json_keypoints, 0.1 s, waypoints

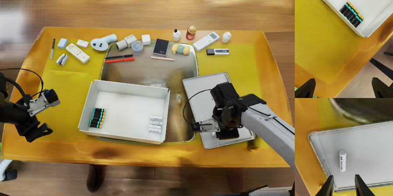R 257 -266 60, 6 -11 -99, 100 3 5, 36. L 291 348 165, 16 -24 -96, -84 -54 0, 91. Camera 36 21 818, 44 -3 -90, -6 -100 0
{"right": {"points": [250.4, -252.9, 179.0, 229.2, -266.4, 58.4, 285.1, -264.7, 61.4]}, "left": {"points": [272.4, 376.9, 279.9, 244.3, 317.6, 165.0, 338.2, 377.6, 165.1]}}

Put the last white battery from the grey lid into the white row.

{"right": {"points": [252.3, -255.5, 166.6, 227.9, -271.8, 47.0, 283.5, -270.7, 48.4]}, "left": {"points": [272.8, 376.7, 280.2, 244.1, 317.3, 165.3, 338.6, 377.5, 165.2]}}
